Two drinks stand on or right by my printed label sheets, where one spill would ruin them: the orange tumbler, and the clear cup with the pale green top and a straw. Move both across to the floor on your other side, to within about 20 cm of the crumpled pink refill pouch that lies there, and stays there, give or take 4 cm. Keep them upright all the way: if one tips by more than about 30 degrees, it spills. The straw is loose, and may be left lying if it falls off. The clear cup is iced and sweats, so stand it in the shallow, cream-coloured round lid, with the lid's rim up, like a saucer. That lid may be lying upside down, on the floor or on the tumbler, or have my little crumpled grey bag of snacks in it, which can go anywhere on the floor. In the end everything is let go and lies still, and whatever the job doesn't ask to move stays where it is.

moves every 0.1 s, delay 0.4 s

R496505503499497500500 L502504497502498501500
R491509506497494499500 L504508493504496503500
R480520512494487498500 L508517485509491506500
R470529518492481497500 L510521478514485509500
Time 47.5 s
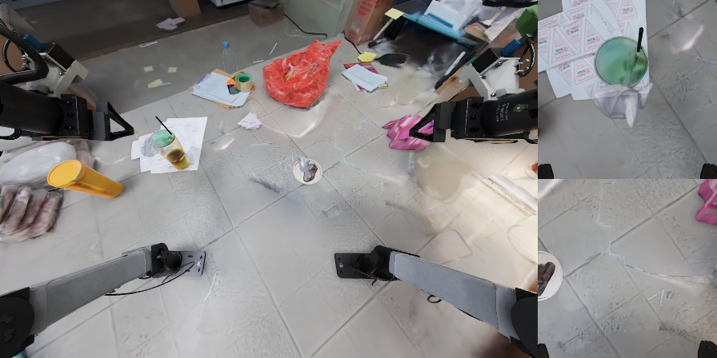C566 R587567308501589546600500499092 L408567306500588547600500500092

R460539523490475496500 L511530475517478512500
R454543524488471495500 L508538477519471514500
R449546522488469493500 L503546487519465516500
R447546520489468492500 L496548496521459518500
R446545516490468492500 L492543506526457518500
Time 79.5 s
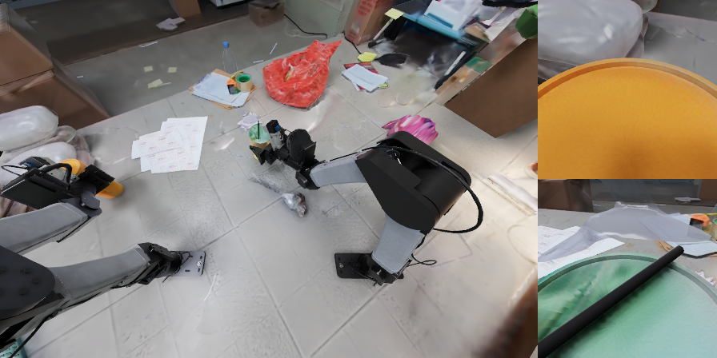C566 R485613342425517564565499576091 L344614300431544558564500577082

R501507500
R500504500
R500502501499500499471
R500501501500500500471
R501499501501500500484
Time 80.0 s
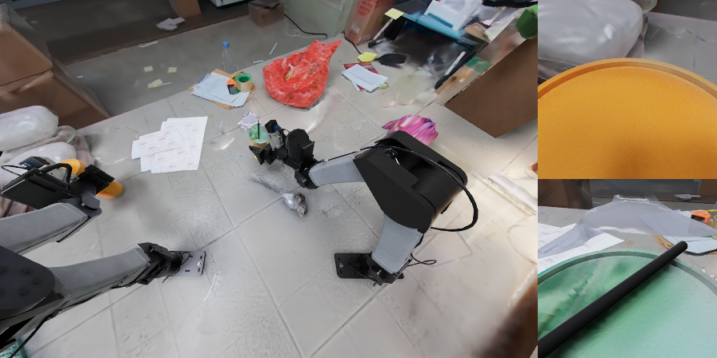C566 R485614342426519564565500576091 L344614300431544558564500577082

R501499500500500500484
R501499500500500500484
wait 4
R500498501 L500498501
R500497501 L499497501
R499492502 L498491502
R499487502 L497486503
R498476502 L497474503
R499465502 L497462503
R505452504503501502490 L500448510504502504490
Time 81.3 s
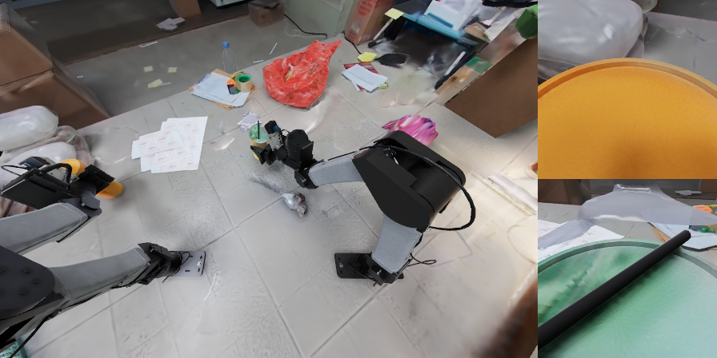C566 R485615342426520564565500576078 L344614300432545558564500577082

R509439508505503503490 L502436519506504506490
R522431516508506505490 L511428537508510509490
R537427525510509506490 L519419553512515512490
R556437532509514505490 L530416566515519513490
R567448534507516504490 L539419570515521513490
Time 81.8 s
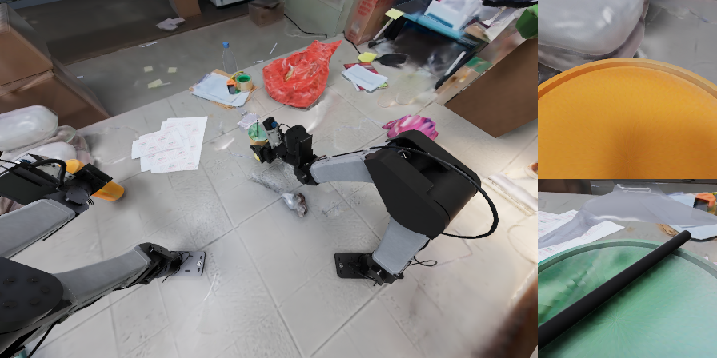C566 R485614342427528562565502576078 L346614298437556553565500576082

R572455530507516503490 L549427570515523511490
R576460525506517503490 L554435567514523509490
R578466518505517502490 L558445563513522507490
R578474513504516501490 L562453560513522506490
R579483508503516501490 L566456555513522505490
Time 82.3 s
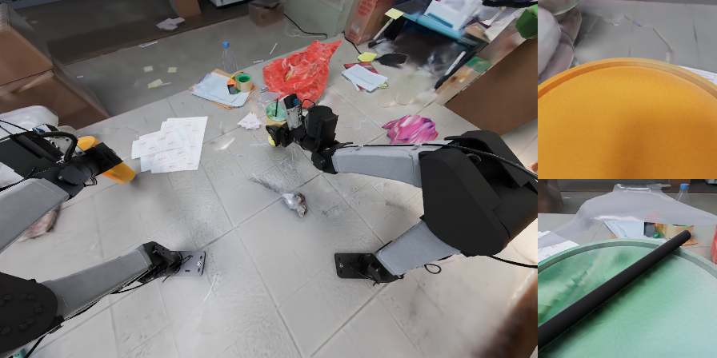C566 R503600353437525574576501565078 L361605316451557566580500559082

R580488504503517500490 L569456553514521504490
R579490499503517500490 L572452549516521504490
R579488496504517500490 L575451546517521503490
R579486492505517500490 L578452539516521502490
R579486489505517500490 L580453536516521501490
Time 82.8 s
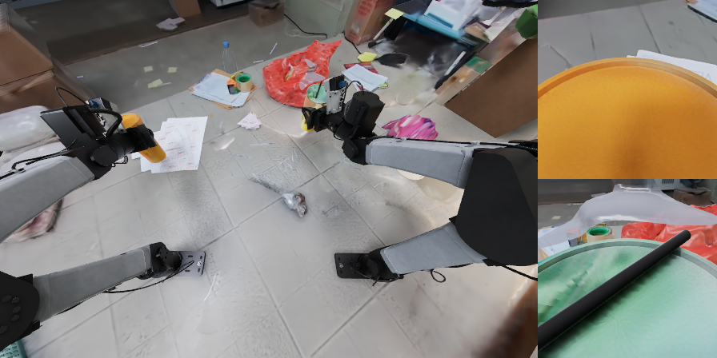C566 R537594363458523588590501543078 L388603336475558578595500530082

R577486483505517500490 L582454530516520500490
R576487480505517499490 L583454526516520499490
R575488475505517499490 L584457519516520498490
R574489472504517499490 L585458516516520497490
R571493467504517499490 L586460510515519496490
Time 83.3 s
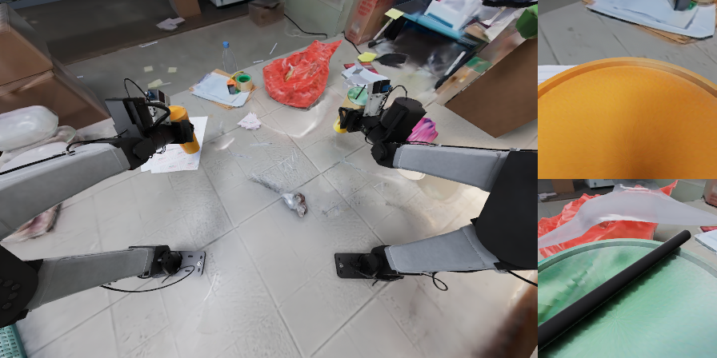C566 R572596363483524596598501517078 L420605347501557582600500499082

R568494464504517498490 L587461506515519495490
R564497459504517498490 L587461500515519494490
R563498456504517498490 L586461497514519494490
R559500453503517498490 L575467497513516493490
R556501452503516498490 L566471498514513492490
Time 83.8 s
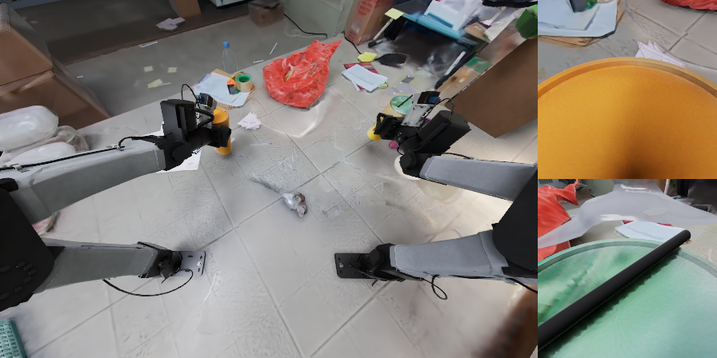C566 R606597354510523597599501489078 L454609347524557578595500470082

R544506457503513498490 L547478503513509492490
R534511463503511497490 L534486504511506493490
R517523475501506499490 L521493505509503494490
R508536484 L514500502507502496490
R500537490 L511501500504502497490
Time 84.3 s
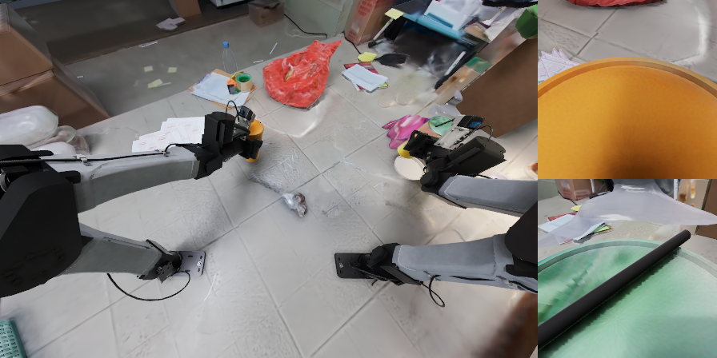C566 R635602336537522590592500462078 L482614341543554572586500449082

R497529494 L509502498502502498490
R495517496 L508502497
R496510497 L508502497
R496505497 L507502497
R496503496 L507501497
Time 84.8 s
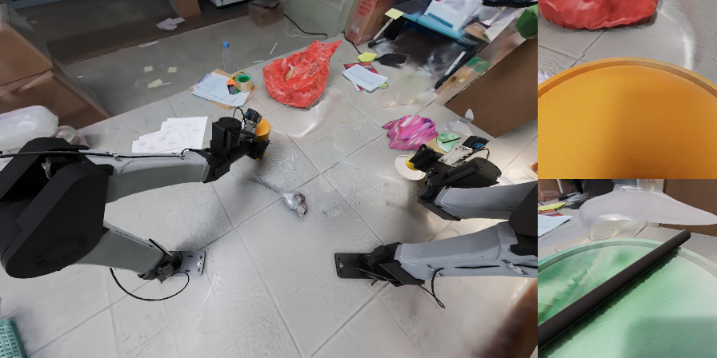C566 R644611328546520587588500453078 L487615343547546575585500447082

R496501496 L507501497
R496500496 L507501497
R496501496 L507501497
R496500496 L506501497
R496500497 L505501497
